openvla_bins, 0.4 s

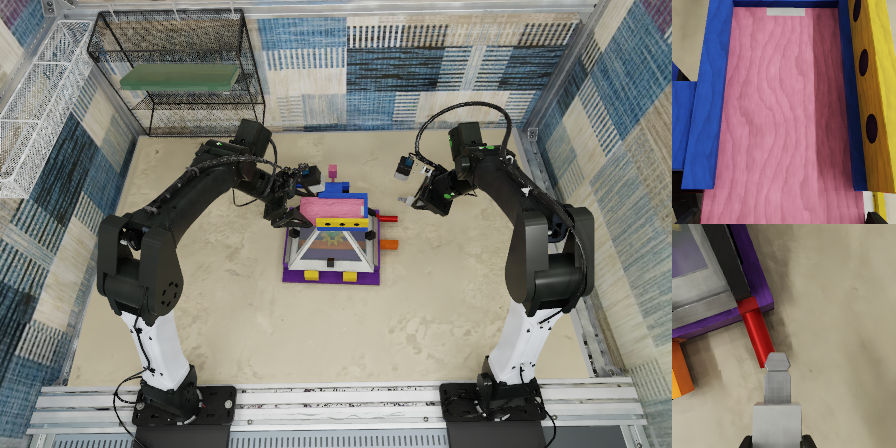R 191 -53 940, -45 25 86, 38 -82 44, 19. L -60 -32 868, 72 36 59, -3 87 -49, 70. Camera 898, -2 -51 -86

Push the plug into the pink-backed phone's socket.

107 136 99 131 99 98 0 128 128 128 128 128 128 77
